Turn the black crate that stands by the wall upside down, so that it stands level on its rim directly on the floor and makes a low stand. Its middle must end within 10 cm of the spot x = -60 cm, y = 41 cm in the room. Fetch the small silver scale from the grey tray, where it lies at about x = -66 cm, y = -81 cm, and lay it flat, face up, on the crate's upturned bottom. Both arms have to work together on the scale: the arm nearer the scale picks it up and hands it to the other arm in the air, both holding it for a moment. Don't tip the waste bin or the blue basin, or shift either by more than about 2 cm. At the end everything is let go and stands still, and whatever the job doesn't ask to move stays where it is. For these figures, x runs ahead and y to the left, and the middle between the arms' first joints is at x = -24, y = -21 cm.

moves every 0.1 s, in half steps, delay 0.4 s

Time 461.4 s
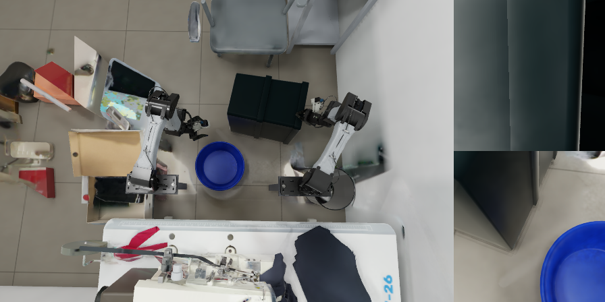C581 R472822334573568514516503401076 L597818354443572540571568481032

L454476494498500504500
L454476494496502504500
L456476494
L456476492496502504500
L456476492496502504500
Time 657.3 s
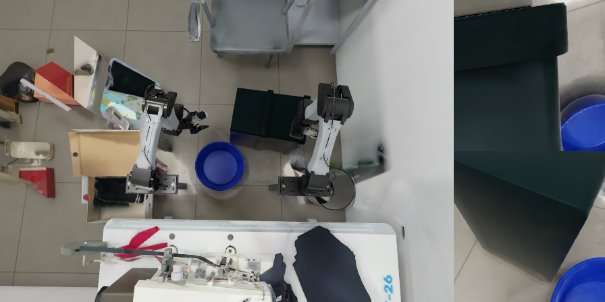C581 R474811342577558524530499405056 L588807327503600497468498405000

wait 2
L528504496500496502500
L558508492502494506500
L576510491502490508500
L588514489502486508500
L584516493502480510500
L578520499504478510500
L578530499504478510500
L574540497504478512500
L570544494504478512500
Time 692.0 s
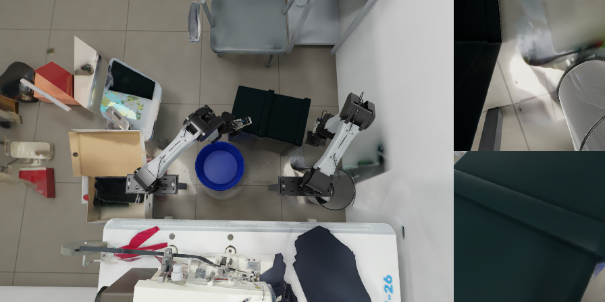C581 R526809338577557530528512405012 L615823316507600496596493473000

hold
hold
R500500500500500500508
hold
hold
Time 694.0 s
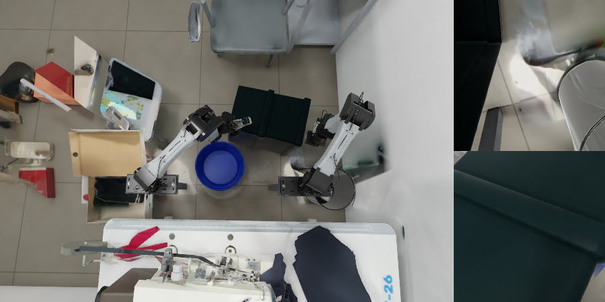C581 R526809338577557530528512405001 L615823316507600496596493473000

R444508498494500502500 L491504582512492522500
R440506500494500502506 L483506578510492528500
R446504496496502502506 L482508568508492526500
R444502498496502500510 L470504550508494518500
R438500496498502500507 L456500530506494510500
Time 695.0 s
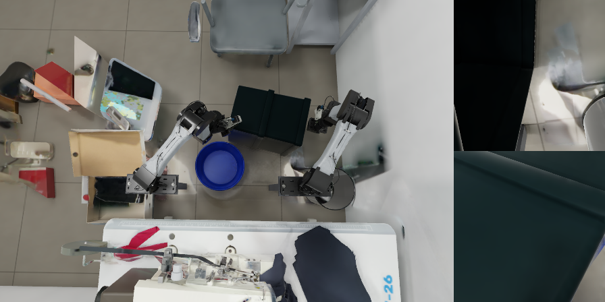C581 R513809339576557531532509406020 L614824335489599501597511477000

R430502492496506498507 L408478519504498514500
R432506490496506498510 L418476525506500512500
R432508488496506498507 L410474531508498514500
R432516484494506498510 L400474535508494516500
R432524480492504498507 L394474537508492518500
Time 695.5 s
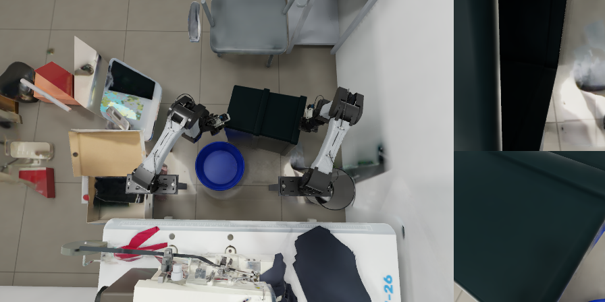C581 R500809341575558532535506406034 L602825336483599501596517479000

R438540476490504500509 L408474533510492520500
R444556466488506500506 L424474531510492522500
R462576460488506500505 L452476524508494514500
R476590454488506500500 L472480518506496508500
R488596448486506500500 L498482512504496504500
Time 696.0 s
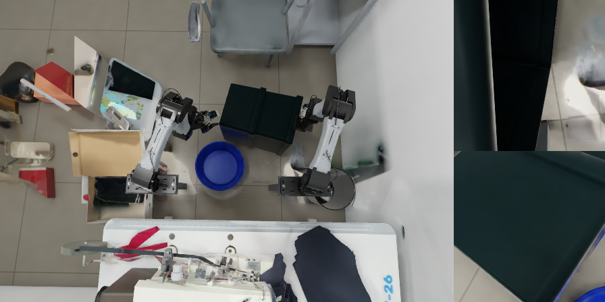C581 R486809345575557533537505407051 L595825337487599499596512476000

R490596450486504500500 L522482506502498500500
R490574454488504502500 L544482502
R490552454488504502500 L564484500506496500500
R490536458488502502500 L554454502504498494500
R488532460488502500500 L530426502504496488500
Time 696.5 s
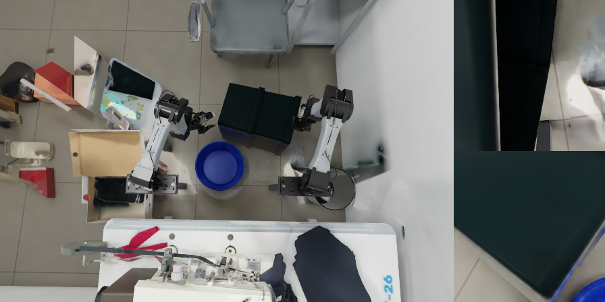C581 R482819346576556533537504407057 L594825337487599499596512476000

R488532458488502502500 L510418508502494488500
R488532458488502502500 L490420508504494484500
R490528462490502500500 L474434498504496482500
R492518472492502500500 L464446486500498484500
R498508484 L468464490500502486500
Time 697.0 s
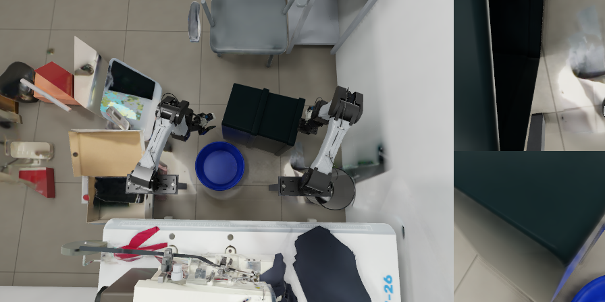C581 R482823345576557533537504407057 L601821332487599498596512473000

R500500494 L476474500504504486500
L482478504506504488500
L484478504504504490500
L488478510506504492500
L490478516506504492500
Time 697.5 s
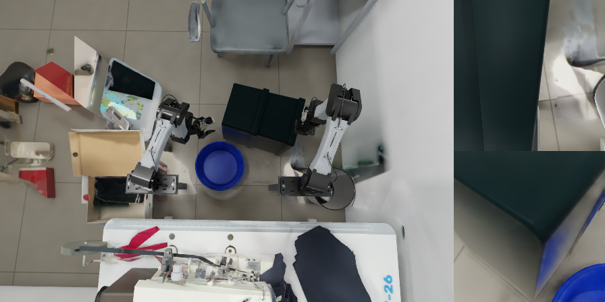C581 R481827340576558529536499407057 L595813328494600496597505477000

L488478514506502492500
L488478514506502492500
L488478512506502492500
L494478516508502494500
L500478518508502494500
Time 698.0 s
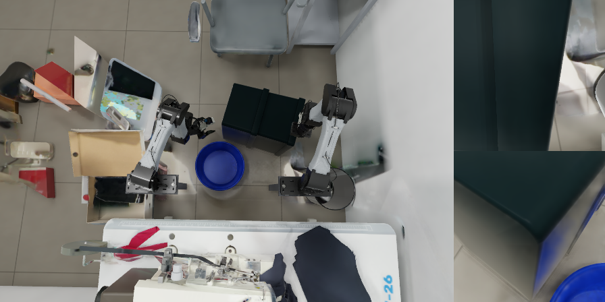C581 R481827340576558529536499407057 L591814325497600495597502476000

L502476520506502494500
L502476522506500496500
L502476522506500496500
L502476522506500496500
L502480518506500496500
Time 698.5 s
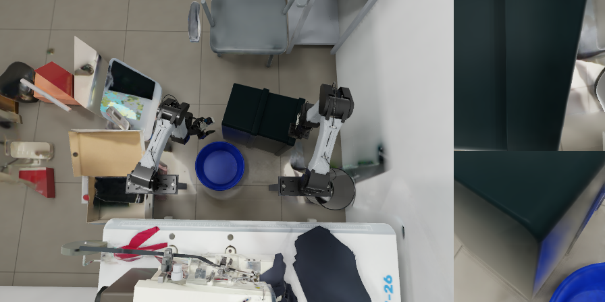C581 R481827339576559529536499407057 L589814324498600495597500475000

L500490506
hold
hold
hold
hold
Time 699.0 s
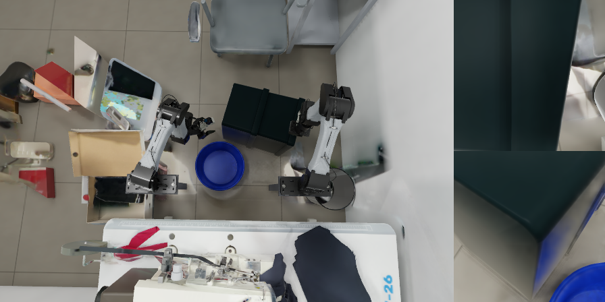C581 R481827339576559529536499407057 L589812327500600498597500475000

hold
R522512512502506500500 L492520490498504492500
R542524522500510500500 L484538480496508484500
R538520524504508500500 L486538474494508486500
R540520512504506498500 L494544462488508492500
R534528502 L504542468490508496500
R536534502 L506542474492506498500
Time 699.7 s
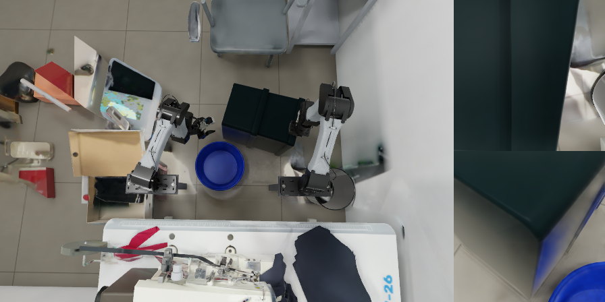C581 R482828341576559528536498407057 L589812328502600500597498474000

R534532504 L504540478494504500500
R524524506 L504534478494502500500
R518520508496496502500 L504532476494502500500
R516520506496496502500 L504532476492502500500
R514518506 L506528478492502500500
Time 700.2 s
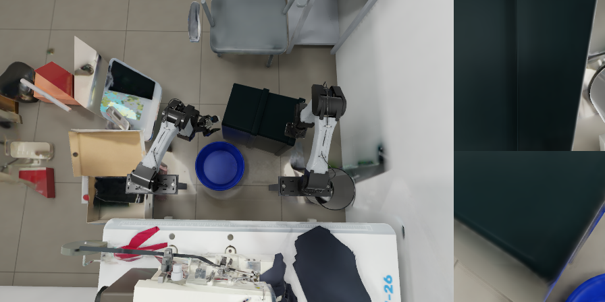C581 R489832344578557525531500405057 L587816325507600498596493472000

R514518504 L506528480494502498500
R514518502 L508526480494502498500
R512516502 L508526480494502498500
R516514502 L506524482
R516514504 L506522484
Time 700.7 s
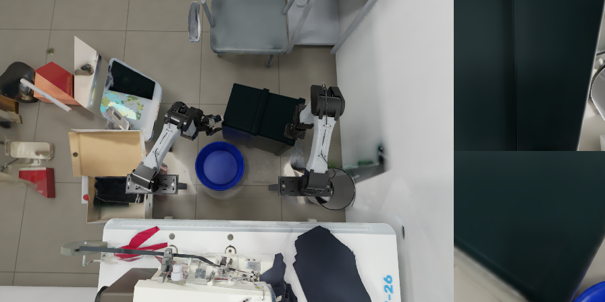C581 R492834345578557525531500405057 L587818324507600497596492472000

R514512504 L506522486
R510512502500496502495 L504522484
R504510500500496502495 L504520484
R504510500498496502495 L502518484
R504510500498496500495 L502520484
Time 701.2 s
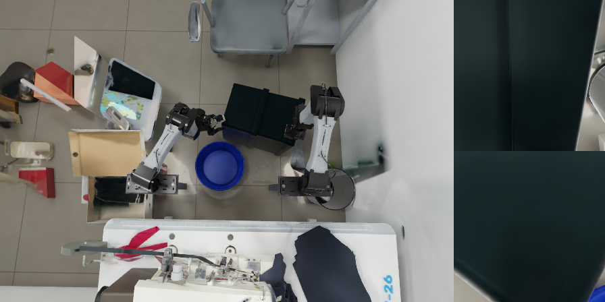C581 R495835346578557525531500405057 L587819324508600496596491472000

R504508500500498500495 L502518484
R502506502500498500495 L502518484
R502502504500498500495 L502518484
R502500504500498500495 L502518484
R502498506502498500495 L502518484
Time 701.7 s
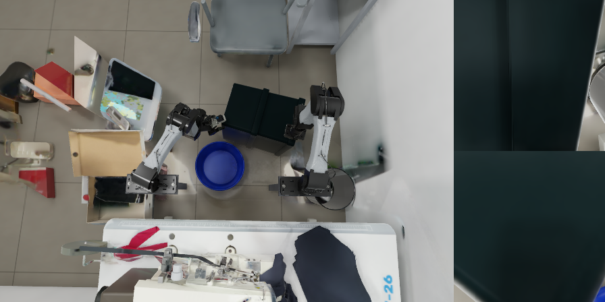C581 R495836346578558525531499405049 L587819324508600496596491472000

R502496506502500500495 L502518484
R502498506502500500495 L502518484
R502498506502500500495 L500518484
R502496508502500500508 L502520484
R502496508 L502520484
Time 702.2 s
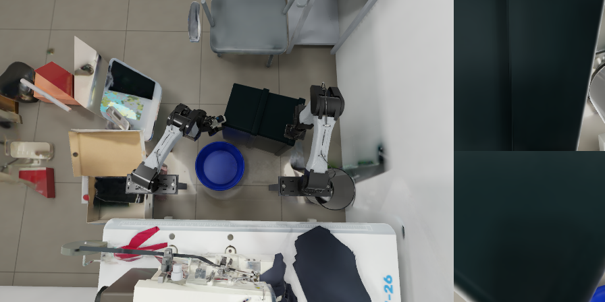C581 R495837345577558525532498405043 L587819324508600496596491472000

R502496508 L502518484
R502496508 L500518484
R502496508 L502518484
R502496508 L502518484
R502496508 L502518484
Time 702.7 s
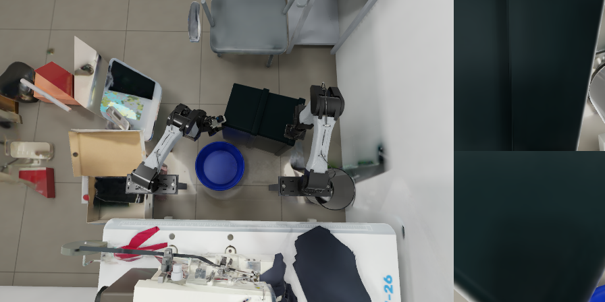C581 R495837345577558525532498405042 L587819324508600496596491472000

R502496508 L500520484
R502496506 L502518484
R502496506 L502520484
R502496506 L502518484
R502496506 L502518484
R502496506 L500518484
R514484508504504496500 L506518486
R528472508506510490500 L512518488
R540456510510516484500 L512518488
R554442512514520480500 L512518488
R566426514516526474500 L512518488
R578410515520532470500 L512518488
R582408513520530470500 L516518488
R582406511520530472500 L518518486
R582406509518528474500 L518516486
R500500500500500500500 L500500500500500500500
R500500500 L500500500
R504496500 L490502502
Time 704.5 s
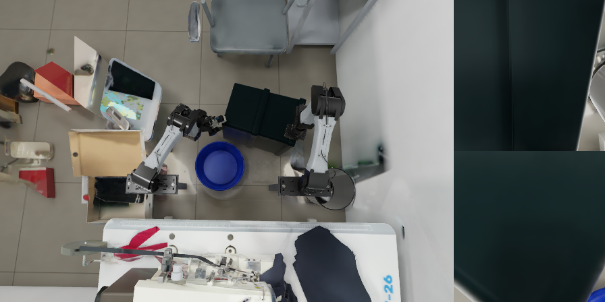C581 R496836345578557525531499405042 L588819323508600495595491471000

R504494500 L490502502
R506494502 L496506502
R508492502502502498500 L500510502
R508492500 L502512502502502498500
R510490500 L502516502
R510490500 L502516502
R508490500 L502516502
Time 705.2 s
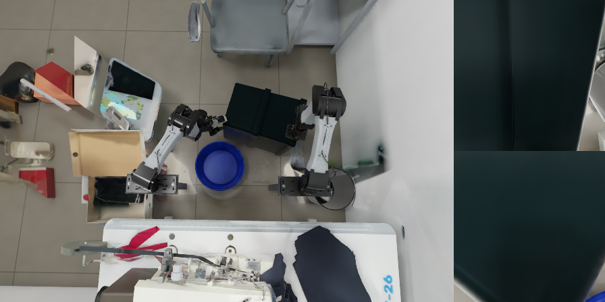C581 R497836345578556526531500405042 L589819323508600495595491471000

R508490500 L502516502
R510490500 L502516502
R508492500 L502516502
R508492500 L500516502
R508492500 L500516502
R508492500 L502516502
R508492500 L502516502
R508492500 L502514502
R508492500 L500516502
R508492500 L500516502
R506492500 L502516502
R506492500 L502514502
R506492500 L502514502
R506492500 L500516502
R506494500 L500516502
R506494500 L500516502
R506494500 L502516502
R506494500 L502516502
R520478504506508492500 L502514504
R534462508510512488500 L500514506
R546446510512518482500 L500514506
R560432514516522478500 L500514506
R572416516520528474500 L500514508
R582400517522532468500 L500514508
R582402515522532470500 L500514506
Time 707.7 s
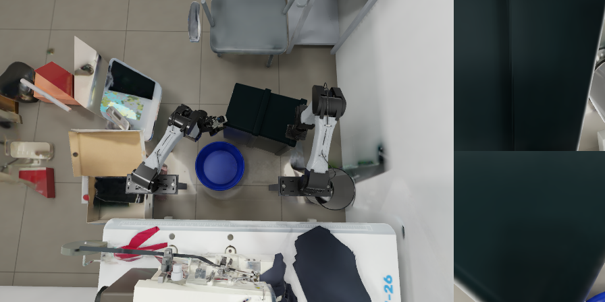C581 R497836345578556526531500405042 L589820323508600495595491471000

R580404513520530474500 L502514504
R578406513518528476500 L498514504502500506500
R576408511518526478500 L496514502502500508500
R574410509518524478500 L496514502504498510500
R572414508518524480500 L494514502504498512500
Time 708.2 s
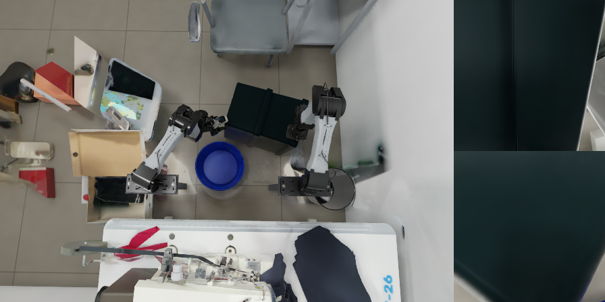C581 R499834345581553526530502405042 L591819323512599495595486471000

R570418508518522482500 L490514502504496514500
R566422508516520484500 L488514502504496514500
R564424508516518484500 L486514502504496516500
R562426510516518484500 L486514500504496516500
R562428510516516486500 L484514500504496516500
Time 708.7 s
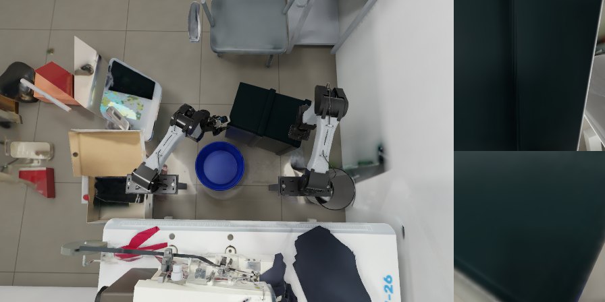C581 R503830344582551525527503404042 L595819323516598494594483469000

R560430510516516486500 L484514500504496516500
R560432510516516486500 L484514500504496516500
R558432510516516486500 L484514500504496516500
R558434510516514488500 L484514498504494516500
R558434508514514488500 L484514498504494516500
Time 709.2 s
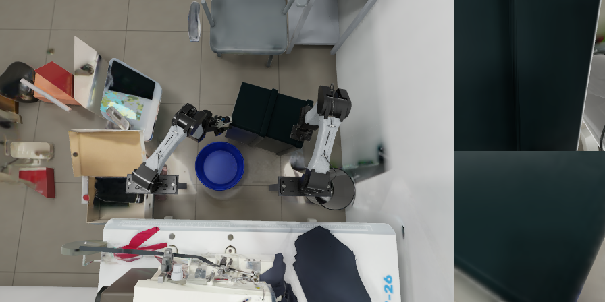C581 R506827343582551524526504404042 L598819322517598494593482469000

R558434510514512488500 L484514496504494516500
R556436510514512488500 L484514496504496516500
R556436512514512488500 L482514496502496516500
R554438512514512488500 L482514494502496516500
R554440512514512488500 L484514494502496516500
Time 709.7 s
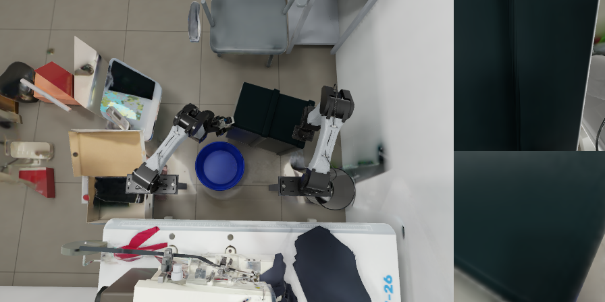C581 R508825342582552524526505403042 L600819322517598494593482469000

R554438512514512488500 L484514494502496516500
R554440510514510488500 L484514492502496516500
R552442510514510488500 L484516492502494516500
R552442510514510490500 L484516490502494516500
R550444512512508490500 L484516490500494516500
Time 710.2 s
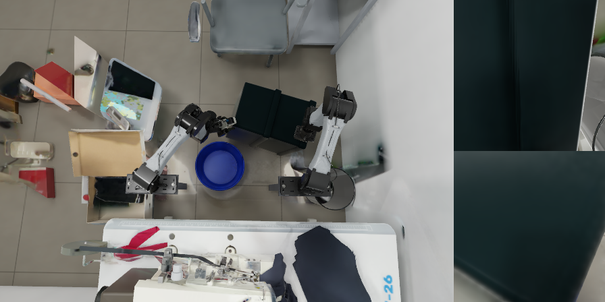C581 R510824341581553525526506404042 L602819321517598494593482469000

R550444512512508490500 L484516490500496516500
R548446512512508490500 L484516490500496516500
R548446512512508490500 L484516488500496516500
R548446512512508492500 L484516488500496516500
R548446512512506492500 L486516488500496514500
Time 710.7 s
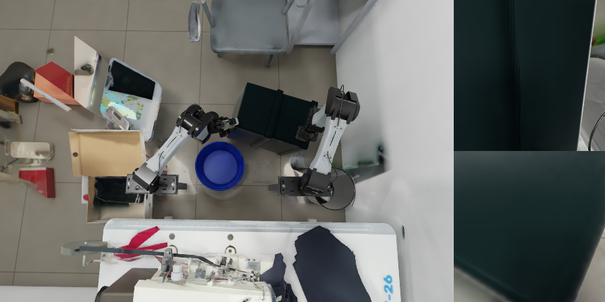C581 R513821340581553525525507404041 L605820321517598495593482469000

R548448510512506492500 L488516486500494514500
R548448510512506492500 L488516486500494514500
R546448510512506492500 L490516486500494514500
R546450510512506492500 L490518484500496514500
R544452510512504494500 L490518484500496514500
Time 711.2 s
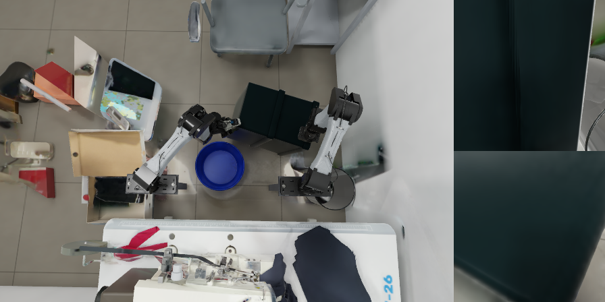C581 R515819339581553526525508404041 L608820320517598495593482469000

R544454510510504494500 L490518484500496514500
R542456510510502494500 L490518484498496514500
R540458510510502494500 L488518484498494514500
R538460510508502496500 L488518484498494514500
R536462510508502496500 L488518484498494514500
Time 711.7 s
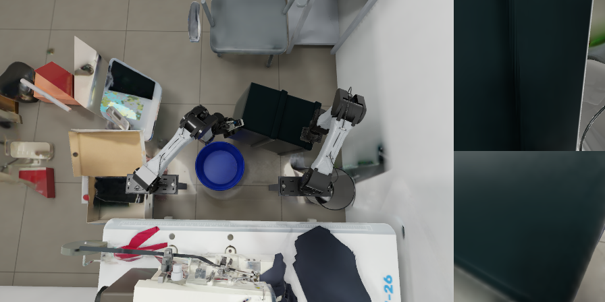C581 R519817338580554527525511404041 L611820320517598495593482469000

R536464510508502496500 L490520482498496514500
R534464510508500498500 L490520482500496514500
R534466508508500498500 L488520482500496514500
R532468510508500498500 L488520482498496514500
R528472510506500498500 L486520482498494514500
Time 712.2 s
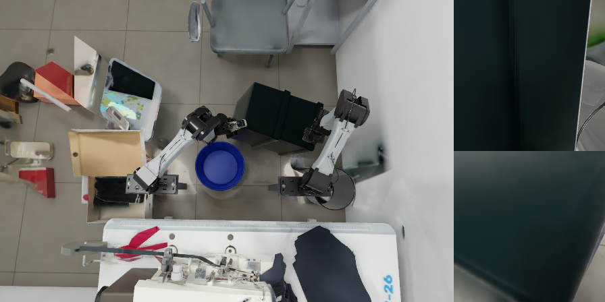C581 R522814337580554528524513404041 L614821319517598495593482469000

R528472510506498500500 L486520482500494516500
R528472508506498500500 L486520482500494516500
R528474508506498500500 L486522482500494518500
R528474508506498500500 L484522482500494518500
R526476508 L482522482500494518500
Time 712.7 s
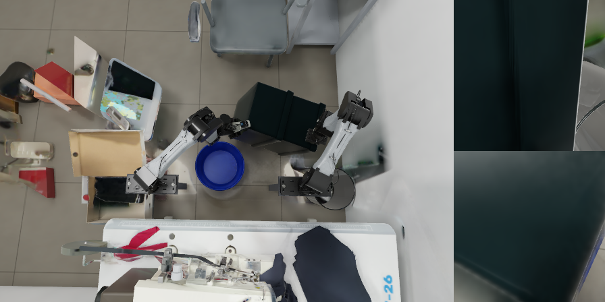C581 R526811336580554528524515404041 L618821318517598495593482469000

R524478508 L480522482500494518500
R522480508506498500500 L480522482500494520500
R522480508 L480522482500496520500
R522480508 L480522482500496520500
R522482508 L478522482500494520500
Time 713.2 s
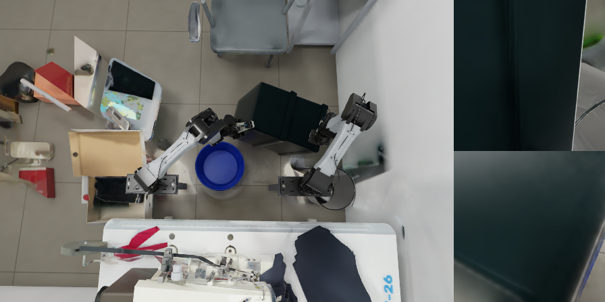C581 R531809335579554529523517404041 L622822317517599495593483469000

R522482508504498500500 L476524482500494520500
R524482508 L476524482500494520500
R526482508506498500500 L476524480500494520500
R526484508 L476524480500494522500
R526484508506498502500 L474524480500494522500
